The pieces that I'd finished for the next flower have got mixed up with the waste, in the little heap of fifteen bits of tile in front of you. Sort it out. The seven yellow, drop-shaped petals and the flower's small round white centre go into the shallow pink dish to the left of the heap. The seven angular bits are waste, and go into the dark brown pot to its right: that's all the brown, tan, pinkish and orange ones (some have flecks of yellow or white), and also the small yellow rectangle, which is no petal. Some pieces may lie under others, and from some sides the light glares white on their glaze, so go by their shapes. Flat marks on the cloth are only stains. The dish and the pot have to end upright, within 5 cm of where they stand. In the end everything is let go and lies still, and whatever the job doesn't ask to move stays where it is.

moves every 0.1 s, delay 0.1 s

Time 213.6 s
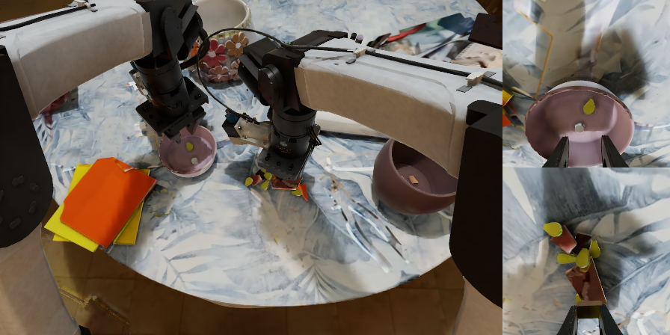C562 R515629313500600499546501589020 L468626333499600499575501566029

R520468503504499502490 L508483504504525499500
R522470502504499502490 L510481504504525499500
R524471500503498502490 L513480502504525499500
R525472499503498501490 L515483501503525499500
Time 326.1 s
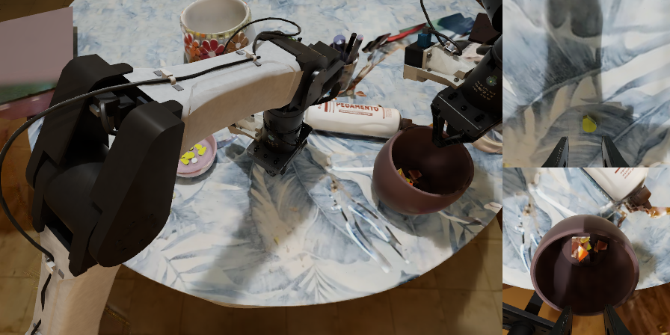C562 R569600312500600500584500554029 L511635319497600496559504580030

L504516503
L502509502
L498506499
L498505498499500501471
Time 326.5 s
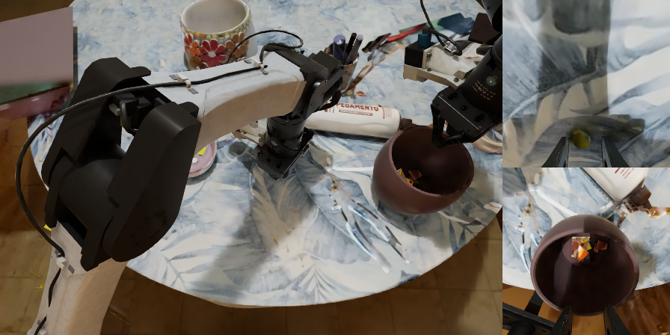C562 R569600312500600500584500554029 L512639320498600497560503580030

L498505498499500501471
L497504496498500501490
L497504496498500501490
L496504496498500501490
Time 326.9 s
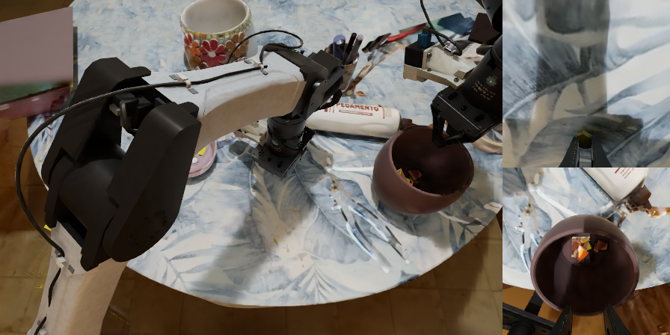C562 R569601312500600500584500554029 L513639321499600499560502580012

L499496499500500500490
L501487501501500499490
L502478502502500498490
L504468504503500497490
L493457510504499496490
L484447517506498495490
L472450517505498495490
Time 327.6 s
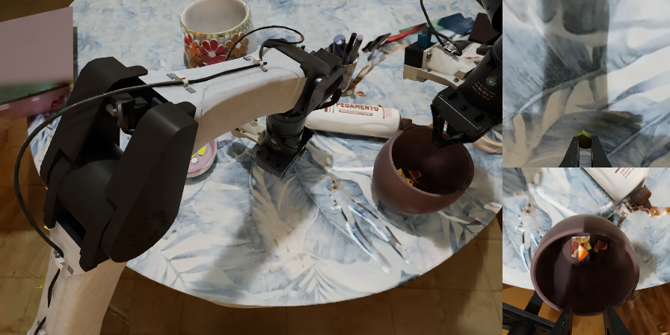C562 R569601312500600500584500554029 L511636319497600496559505580012

L462457519505499496490
L457467515504500497490
L466478506
L466480506501503499490
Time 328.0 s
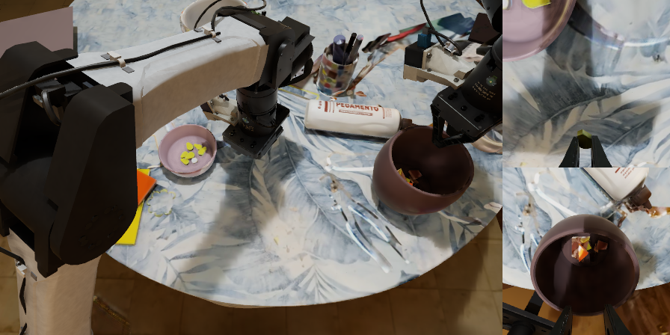C562 R569601312500600500584500554029 L500628324499600498556502583012

L463478509502503499490
L456474511503503498490
L454475514504503498490
L454477514505503498490
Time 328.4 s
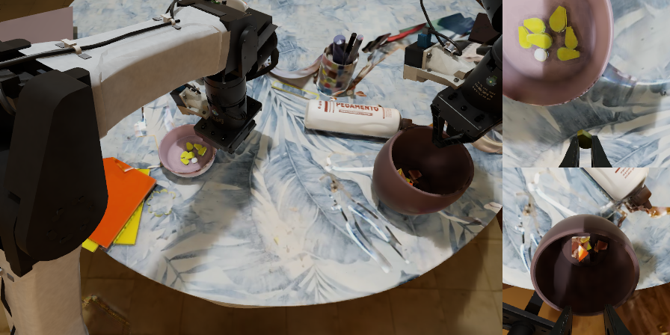C562 R569601312500600500584500554029 L489626327498600497556504583012

L455481514504504498490
L455488513504504498490
L456492513504504499490
L459495511504504499490
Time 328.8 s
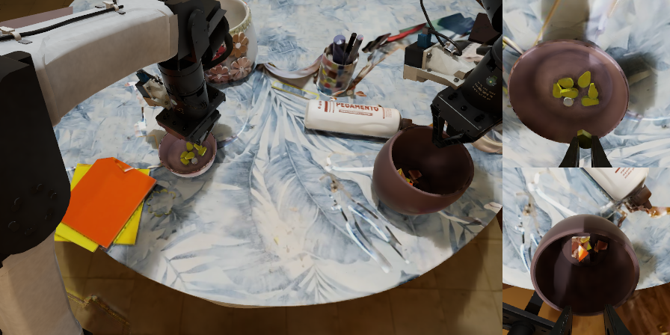C562 R569601312500600500584500554029 L474626330498600496555504583012

L472491508504504499490
L484496505503504499490
L493501504503504499490
L495505502502503499490
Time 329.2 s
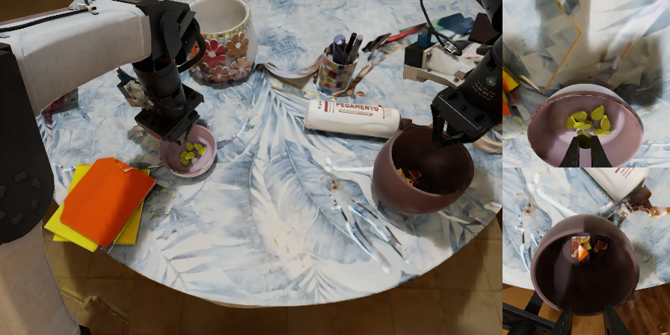C562 R569601312500600500584500554029 L466629332498600496557504582012

L494506501
L494506501500501499490
L494506501
L494507501
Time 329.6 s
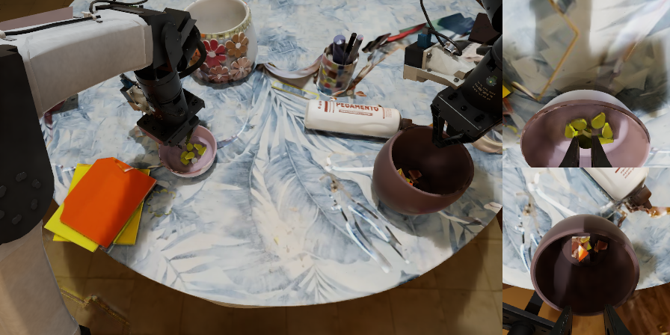C562 R569601312500600500584500554029 L466631332499600497558503581012

L494506501
L497505500499501500490
L499504500
L502504500500502500490
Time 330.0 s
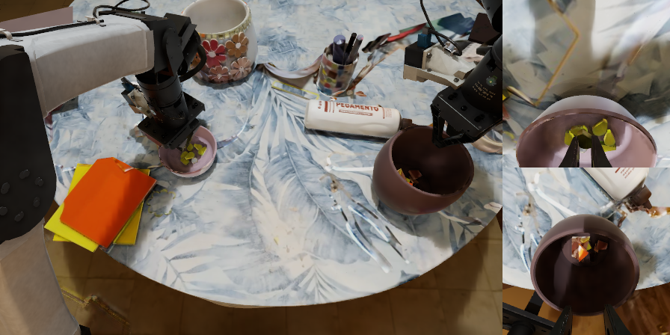C562 R569601312500600500584500554029 L466634332498600497558504581012

L501502500
hold
hold
hold
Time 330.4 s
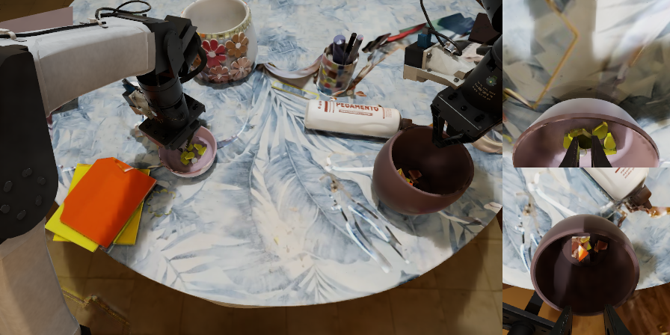C562 R569601312500600500584500554029 L466634332498600496558504581012

L499496502
L500493503502502499490
L500493503502501499514
L500493503501501499513
L500493503502501499510
L500493503
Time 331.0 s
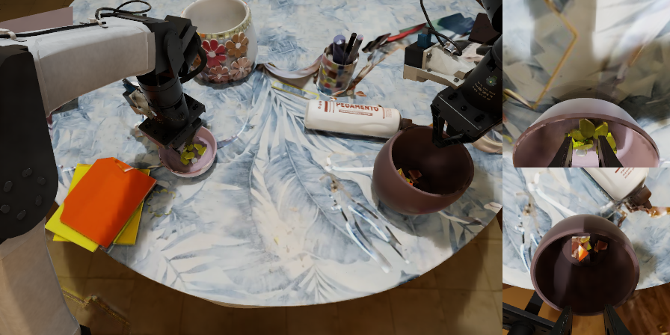C562 R569601312500600500584500554029 L466634332498600497559504581023

L500493503
L500493503
L499479506504500498500
L499466509506499498500
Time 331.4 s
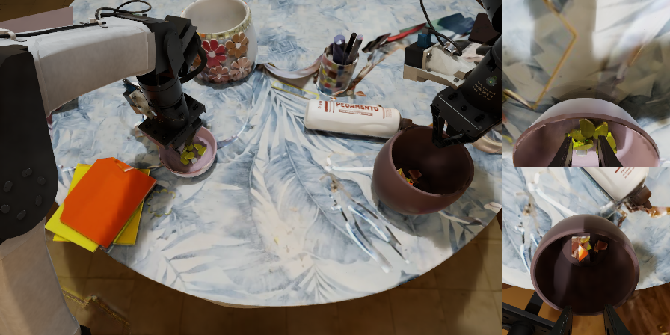C562 R569601312500600500584500554029 L466634332498600496559504581023

L500453510507500497500
L501443511507500497500
L502453506504500498500
L502468502500500499500
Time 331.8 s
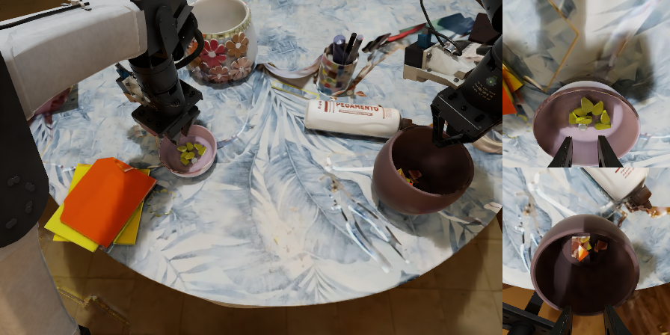C562 R569601312500600500584500554029 L466624332499600497560503580023

L502482500
L502489503
L502493504
L502494503
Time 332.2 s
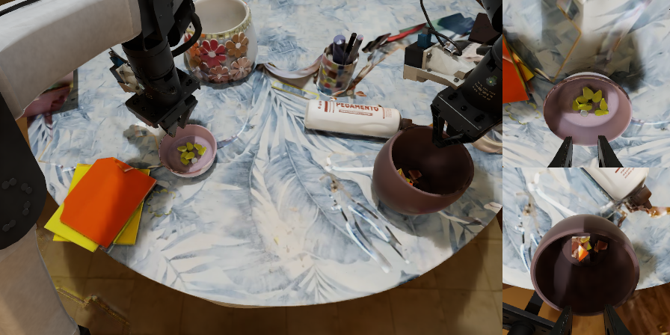C562 R569601312500600500584500554029 L466619332498600496560504580023

L502494503
L502494503
L502495503
L502497502
L502499500
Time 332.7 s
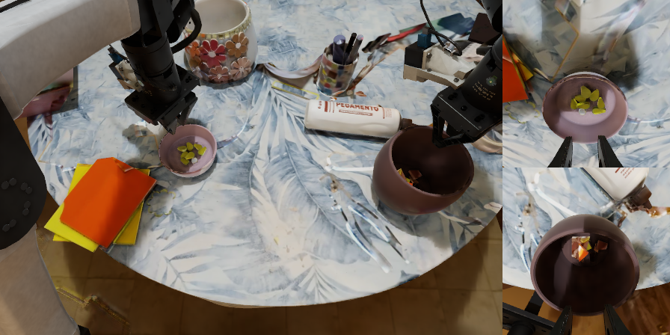C562 R569601312500600500584500554029 L466618332499600497560503580023

hold
hold
hold
hold
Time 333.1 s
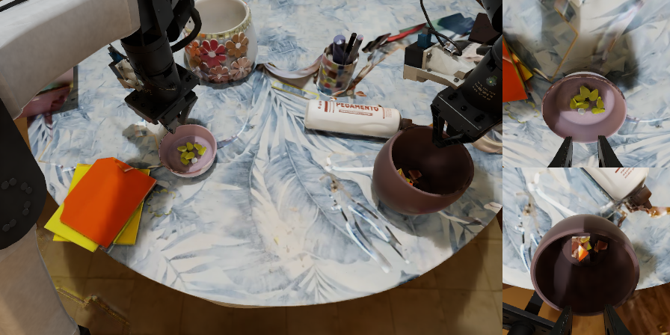C562 R569601312500600500584500554029 L466618332499600497560503580023

hold
hold
hold
hold
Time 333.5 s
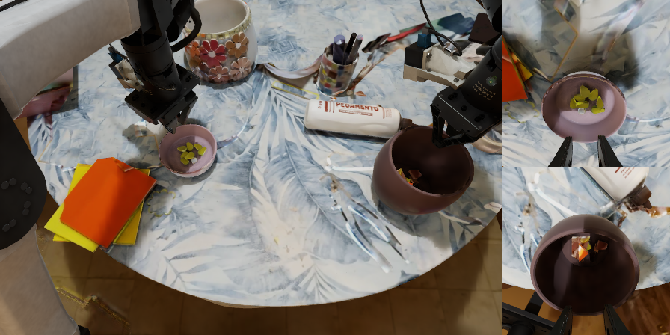C562 R569601312500600500584500554029 L466618332499600497560503580023

hold
hold
hold
hold
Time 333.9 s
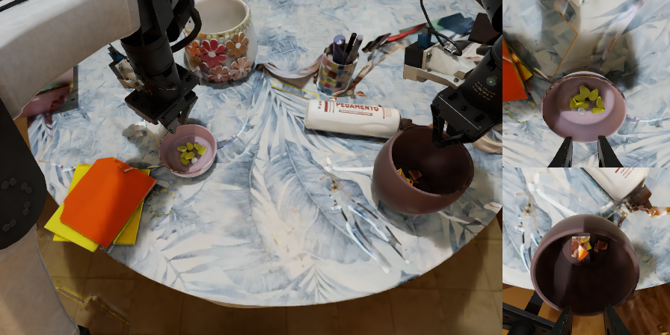C562 R569601312500600500584500554029 L466618332499600497560503580023

done
